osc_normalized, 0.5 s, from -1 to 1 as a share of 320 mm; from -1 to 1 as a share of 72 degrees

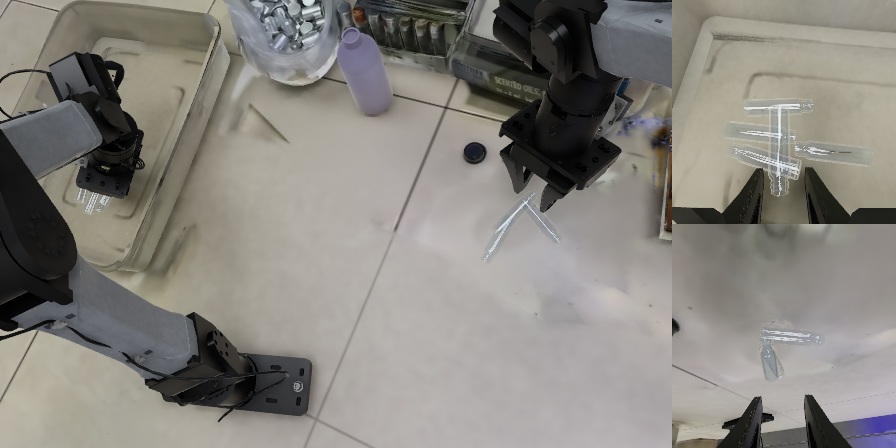R 230 -53 79, -32 21 -92, -65 -76 6, 34. L 280 554 38, 3 62 -78, 100 -7 -2, 34. Camera -8 -12 696, 30 28 -91, 10 -96 -26

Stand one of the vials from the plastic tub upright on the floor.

[0.001, -0.001, 0.001, 0.001, 0.000, 0.001, 0.28, -0.001, 0.001, 0.000, 0.001, 0.002, 0.000, 0.28]
